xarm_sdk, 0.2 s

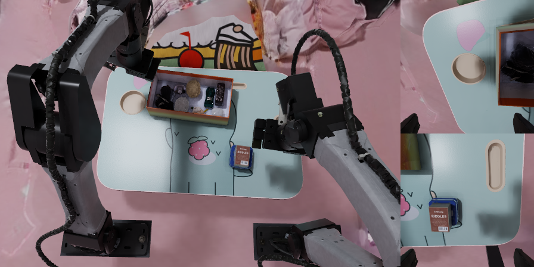R 233 -172 164, 16 5 -99, -11 -99 -7, 93. L 412 194 153, 3 18 -98, -23 -96 -18, 92. Camera 57 3 819, 28 1 -96, 2 -100 0
right.set_servo_cartesian([232.9, -171.6, 164.4, -176.2, -8.9, -6.8])
right.set_gripper_position(845)
left.set_servo_cartesian([412.5, 194.5, 152.8, -169.5, 0.8, -13.3])
left.set_gripper_position(838)

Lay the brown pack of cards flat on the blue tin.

left.set_servo_cartesian([411.3, 192.5, 162.6, -169.7, 0.1, -13.8])
left.set_gripper_position(846)
